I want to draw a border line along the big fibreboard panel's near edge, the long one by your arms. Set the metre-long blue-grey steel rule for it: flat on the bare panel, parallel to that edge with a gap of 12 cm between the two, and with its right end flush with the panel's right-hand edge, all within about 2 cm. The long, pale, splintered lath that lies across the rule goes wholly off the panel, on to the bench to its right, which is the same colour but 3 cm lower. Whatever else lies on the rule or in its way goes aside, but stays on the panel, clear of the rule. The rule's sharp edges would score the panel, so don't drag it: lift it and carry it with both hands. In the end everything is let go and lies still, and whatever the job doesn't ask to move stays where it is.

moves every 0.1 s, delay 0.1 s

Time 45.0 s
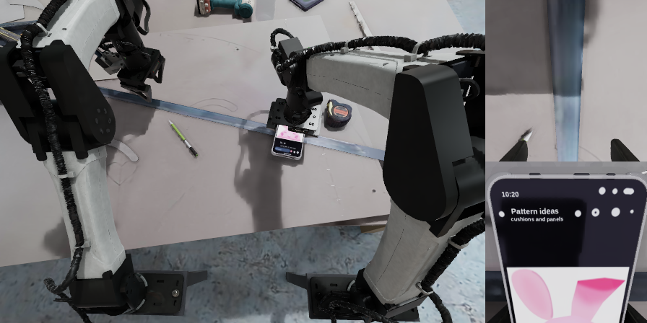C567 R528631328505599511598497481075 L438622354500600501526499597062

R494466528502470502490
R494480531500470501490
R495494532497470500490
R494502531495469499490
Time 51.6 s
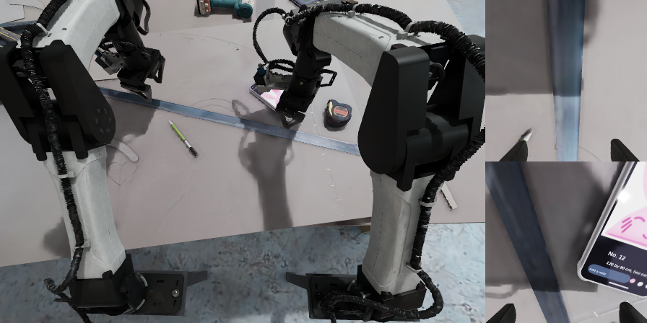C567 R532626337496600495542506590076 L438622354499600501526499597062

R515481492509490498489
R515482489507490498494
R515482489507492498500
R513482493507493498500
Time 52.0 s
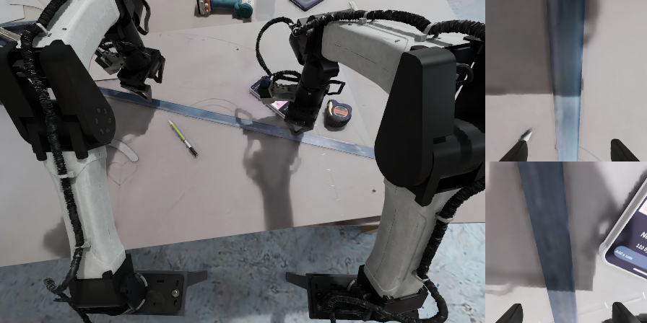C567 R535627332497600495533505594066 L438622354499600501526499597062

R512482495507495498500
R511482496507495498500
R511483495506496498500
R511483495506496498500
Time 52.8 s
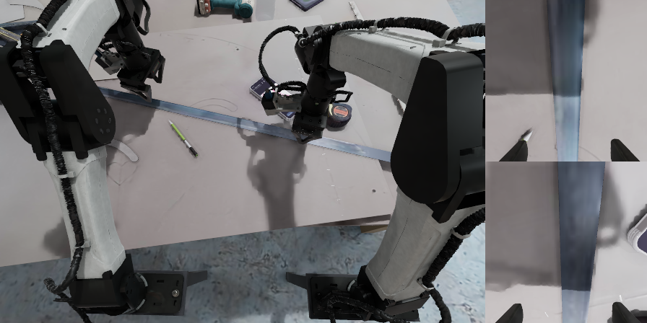C567 R537627327499600496524504597066 L438622354499600501526499597062

R508483501505500499500
R507483501505500499500
R507483501505500499500
R506484501505500499500
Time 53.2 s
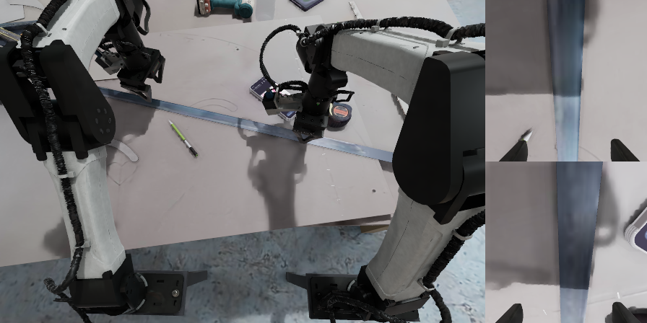C567 R538626327499600497524503597066 L438622354499600501526499597062

R504489501503500499500
R502495500
hold
R500502498
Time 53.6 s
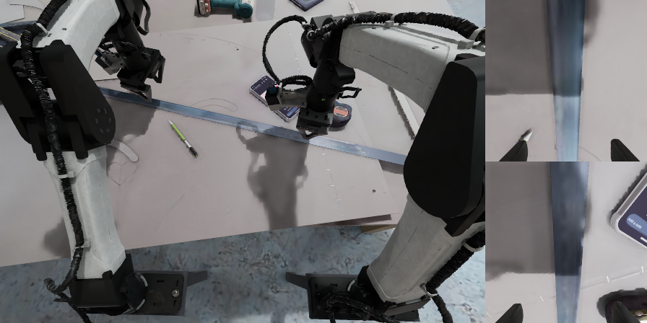C567 R539622328499600502524499597066 L438622354499600501526499597062

R500502498
R500502499
R500502498
R500502499
R500502499
R500502499
R500502499
R500502499
R500501499
R500501499
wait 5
R500511500 L501510499
R501521501 L501519499
R501520501 L501519498
R500525503 L500518500
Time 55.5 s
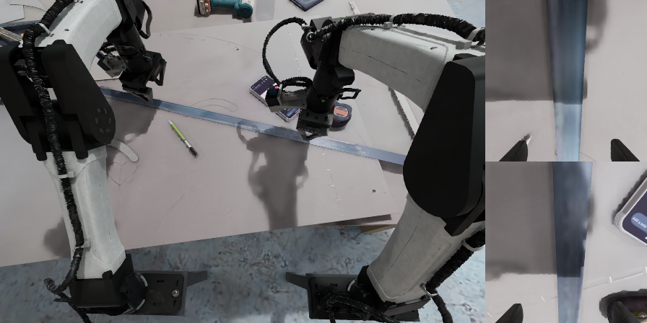C567 R540624327500600500524500597066 L438626353500600500526500597062

R500524507 L500516503
R500524508503500501500 L500517501
R500523508503500501500 L500517500
R500517508504499501500 L500511501
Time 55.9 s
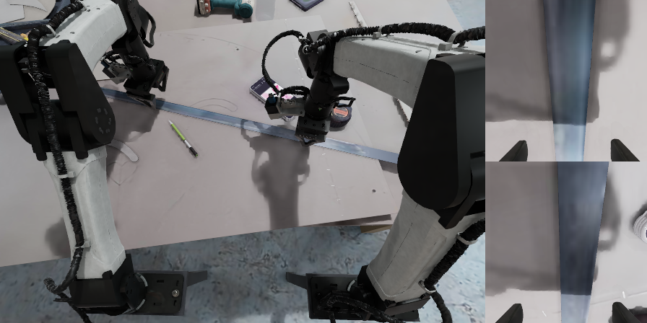C567 R540629326500600498524502597066 L438631353500600500526500597062

R499514508504499501500 L500509501
R499514508504499501500 L500510500
R499515508503500500500 L500512498
R499517507 L500513497
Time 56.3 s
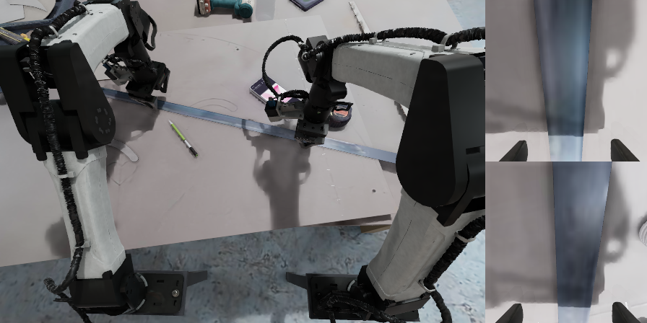C567 R540632326500600499523501597066 L438633354499600502526498597062

R500517506 L500514497
R499514505 L500512497
R499511505 L500509498
R499508505 L500507498
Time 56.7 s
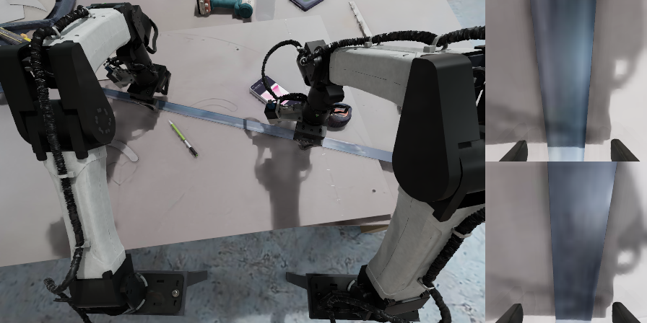C567 R540635327500600499523501597066 L438635354499600502526498597062

R499508505 L501507497
R499508504 L501507496
R499508504 L500507496
R499507503 L500507496
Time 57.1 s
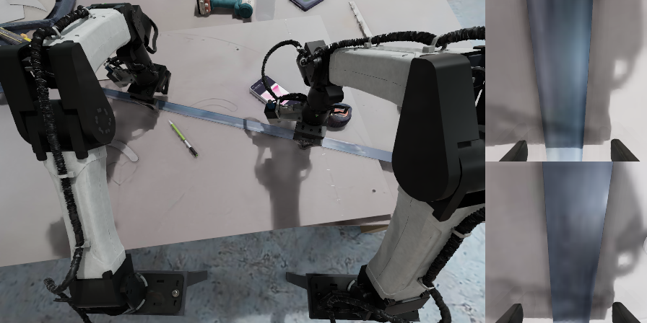C567 R540635327500600500523500597066 L438635354499600502526498597062

R500504503 L500505498
R500502502 L500503499
R500502501 L500502499
R500502501 L500502499
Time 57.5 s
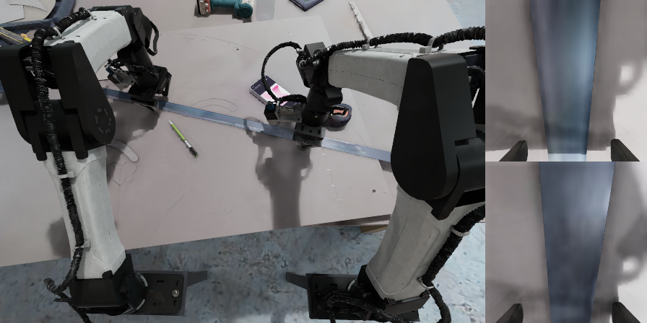C567 R540636327500600500523500597066 L438636354499600502526499597062

R500502501 L500502499
R500502501 L500502499
R500502501 L500502499
R500502501 L500502499
R500502501 L500502499
R500502501 L500502499
R500502501
R500502501
R500502501
R500502501
L500500499
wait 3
R500501501 L500498499
R500500501
R500500501501500500460 L500498499500499500460
R500501501501500500460 L500498499500499500460
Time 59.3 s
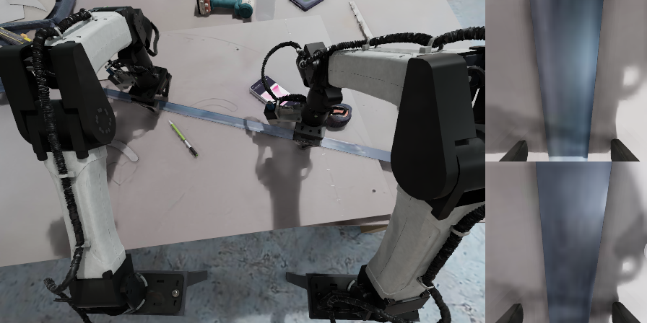C567 R540636328500600501523499597056 L438637354499600501526499597053

R500500499500500500460 L500498499499499500460
R500500498499500500471 L501498499500500499470
R500500498499500500471 L500498499500500499470
R500500498499500500471 L501498499499500500470
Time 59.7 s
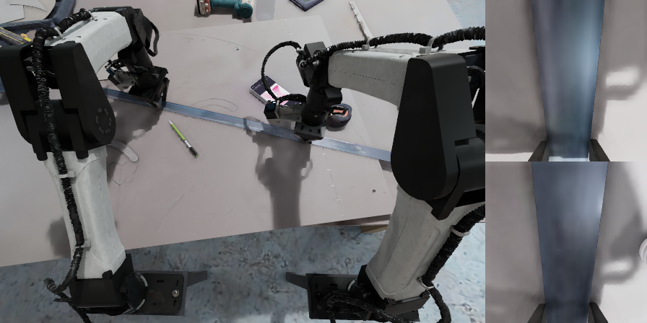C567 R540636328500600502523498597030 L438637354499600501526499597030

L501498499
L501498499
R500499498
hold
R500500500 L500500500
R500500500500500500490
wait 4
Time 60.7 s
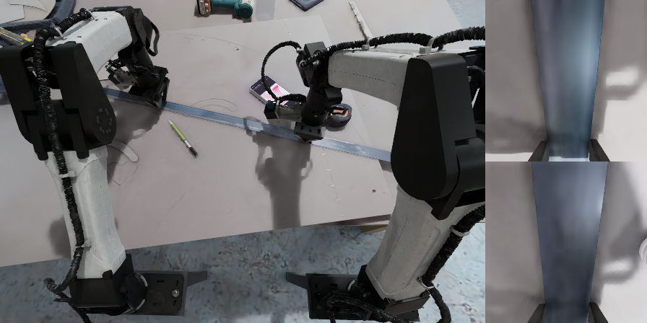C567 R540636328500600502524498597030 L438637354499600501526499596030

hold
hold
R500491500 L500492498
R500483500 L500483498
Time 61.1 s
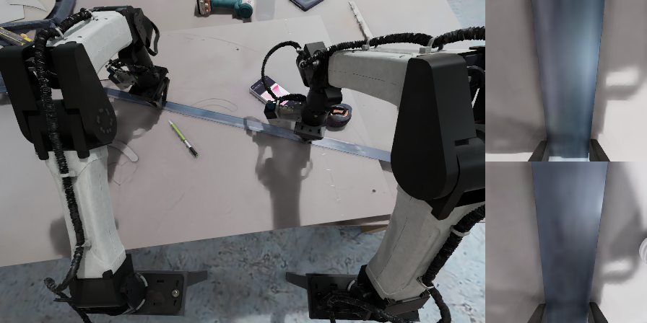C567 R540636328500600502524498597030 L438637354499600501526499596030

R500470501 L500471496500499500490
R501458503500497500490 L499459494500498500490
R498450500500494500490 L494453480501495500490
R494445496501492500490 L489448467502492500490
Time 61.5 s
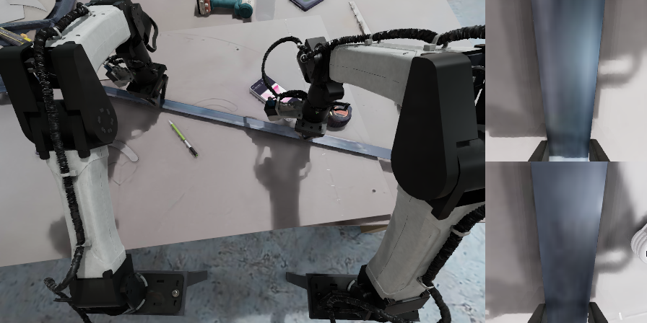C567 R540633329500600500523500597030 L438633354499600499525501597030

R489454488502491500490 L484454456502491500490
R486460484504492501490 L480459456505492500490
R483467482506493501490 L479467459506494500490
R488475487505496501490 L485475473506496500490
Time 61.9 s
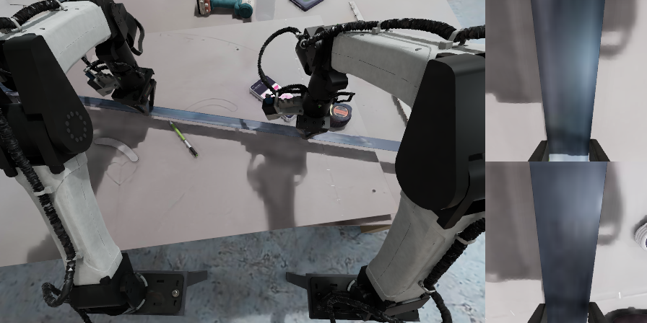C567 R538626325500600497514503599030 L434626340499600495516505599030

R488479488505496501490 L486481474506497500490
R487481487506496500490 L485483472507496500490
R484480483506495500490 L481483464508495500490
R487478491508496501490 L485478479509497501490
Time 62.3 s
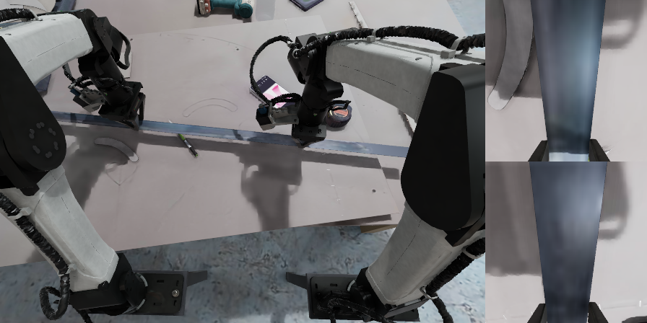C567 R534626318500600494509506599030 L430626329500600492511508599030

R486478494509496501490 L485478481510497501490
R486481492508496501490 L485481478510497501490
R483482485507495501490 L481485465508495501490
R486481490507496501490 L485484477508497501490
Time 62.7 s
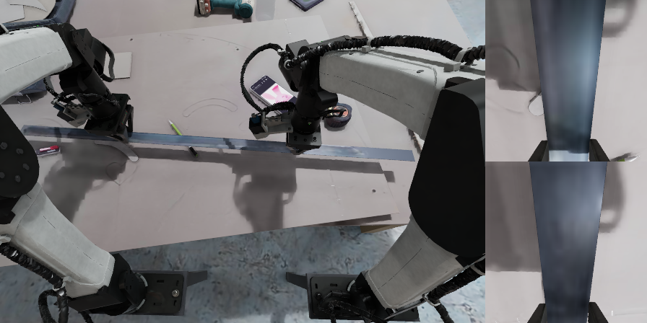C567 R530625314500600495504505600030 L426624319500600493506507600030

R486481491507497501490 L486483478509497501490
R486482490507496501490 L485485475509497502490
R483483484506495501490 L483487465508495501490
R487483489507497501490 L487486477508497502490
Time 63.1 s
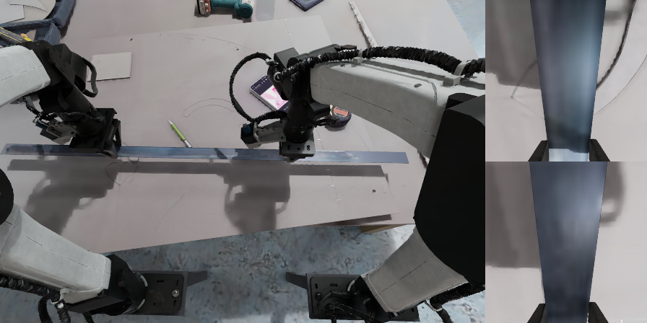C567 R526624309500600495499505600030 L421624308501600493501507600030

R487484489507497501490 L487487478508498502490
R487485488506496501490 L486490474508497502490
R483486483506495500490 L483492463507495502490
R484495488506494501490 L484500464507494502490
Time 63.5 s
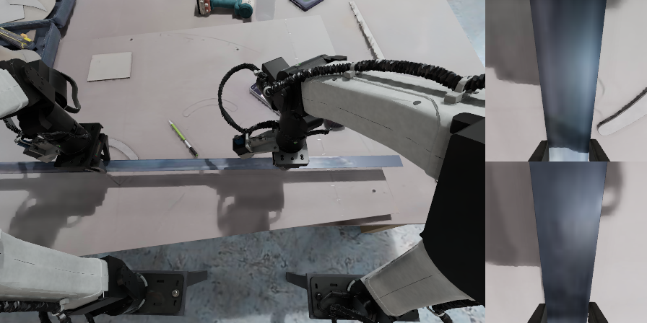C567 R522624304500600496494504600030 L417623298501600494496506600030

R487502493506494501490 L488507471508495502490
R491507499506495501490 L492513478507495502490
R493503503506496501490 L494508489507497503490
R493504510507497501490 L494508498508498503490
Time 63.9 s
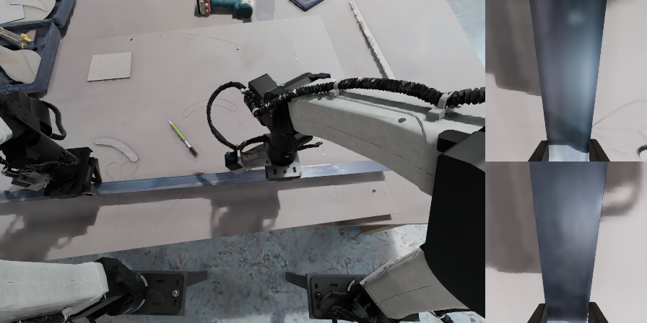C567 R519628298501600495488505599030 L414627287502600493490507599030

R494506513507497501490 L494509503509498504490
R494509513506497502490 L494511502508497504490
R494509512505497502490 L495510501507498504490
R494504511505498502490 L495506503507498504490
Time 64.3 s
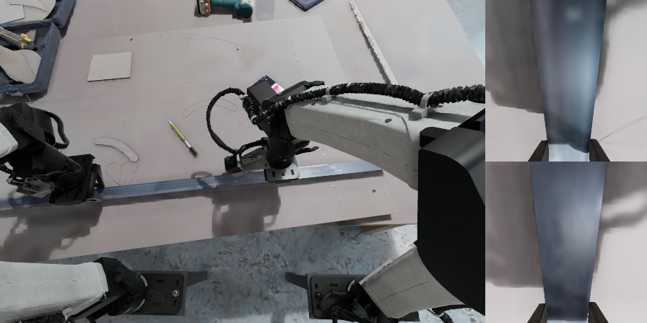C567 R518632300500600497486503599030 L414631286502600495488505599030

R495503509505498501490 L496506504506499503490
R496503507504499501490 L497507504505500503490
R496504506504499501490 L497509503505500503490
R497505505503499500490 L497511502505500503490
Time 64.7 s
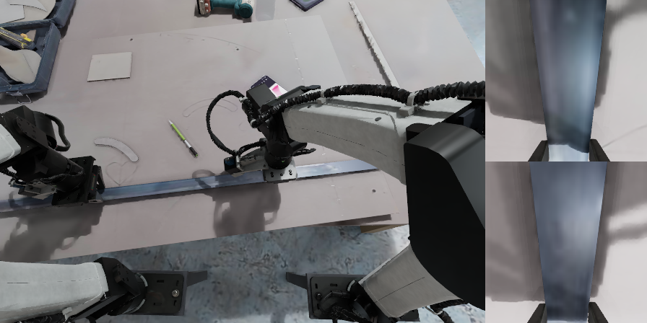C567 R517634301499600499485501599030 L414633286501600497487503599030

R497504504 L498510502504500502490
R497501505503499500490 L497506504504500503490
R497499505 L496503504505500503490
R498499504 L496502504505500503490
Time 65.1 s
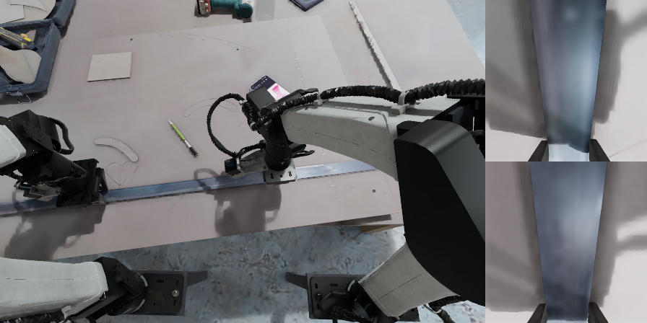C567 R518636301500600499485501599030 L414635286502600497487504599030

R498499504 L497501503505500503490
R497498504 L496501503504500503490
R497498504 L496500503504500503490
R497497503 L496498504504501503490
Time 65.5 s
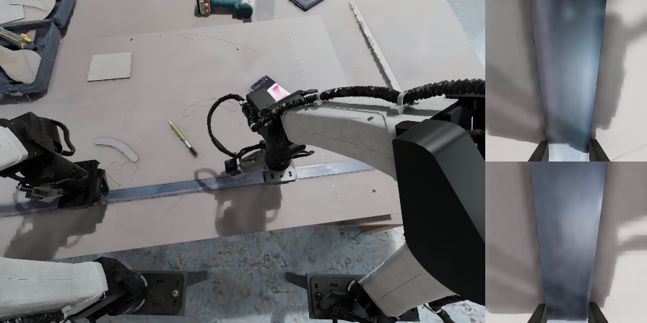C567 R518636301501600499485501599030 L414636285502600497487503599030

R497497502 L496497504503501503490
R497497501 L496497503503501503490
R498497500 L496497502502501502490
R498497499 L497498502
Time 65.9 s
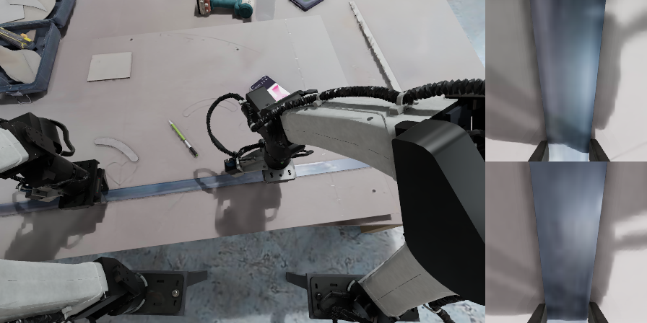C567 R518636302500600502484498599030 L414636286501600500486500599030

R499497499 L498498501
R500497498 L498498501
R500497499 L498498501
R500498498 L498498501
R500498499 L498498502
R500498499 L498498501
R500498499 L498499501
R500498499 L499499501
R501498498
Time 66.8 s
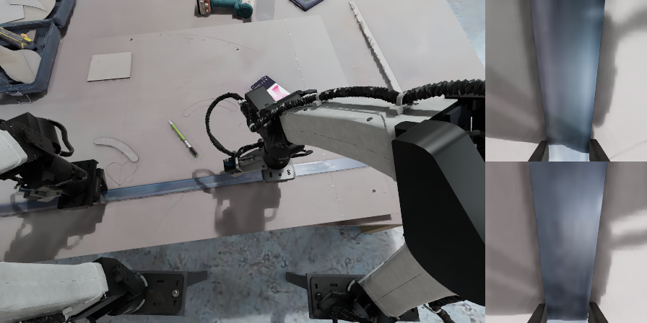C567 R517636303500600502484498599030 L413636286500600501486499599030

R501498498
R501499498
R501499499
R501499499
R501499499
R501499499499501500535 L500500501500501500534
R501499499499501500535 L500500501500500500534
R501499499500500500529 L500500501500500500529
L503501500499497498500
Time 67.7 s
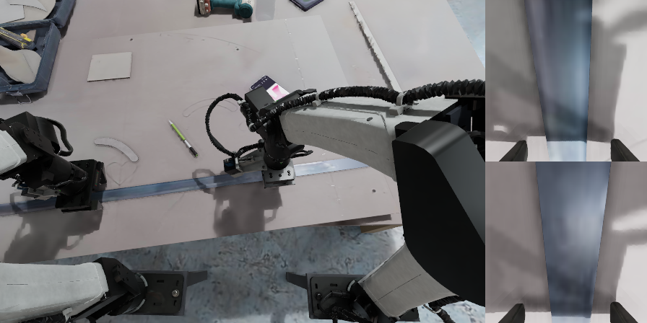C567 R517636302501600501485499599063 L412636286498600501489499599063

R498499502 L504501500499497498500
R499499502 L504501500499497498500
R499500502 L503501499499497498500
R499500502 L503501499499497498500
R499501502 L503501499499497498500
